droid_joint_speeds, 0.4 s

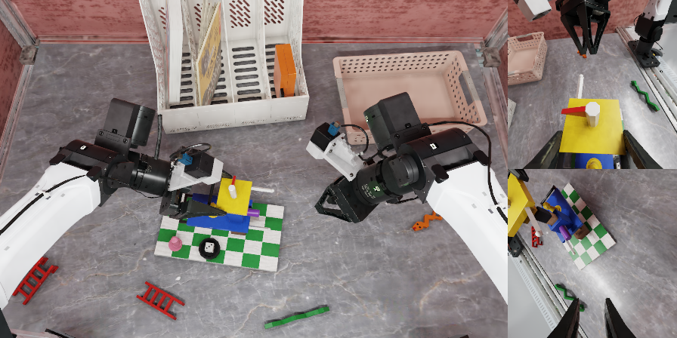R joints 20 86 74 -63 -31 -18, 261 -120 176, 3 54 -84, 67 -64 -39, 25. L joints -18 90 64 -36 59 63, 270 57 187, -7 -88 -46, -99 11 -5, 58. Camera 12 -6 847, 42 1 -91, 2 -100 -1

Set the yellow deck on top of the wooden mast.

[0.00, 0.00, 0.00, 0.00, 0.00, 0.00, 0.73, -0.01, 0.05, -0.01, 0.02, 0.00, -0.02, 0.82]
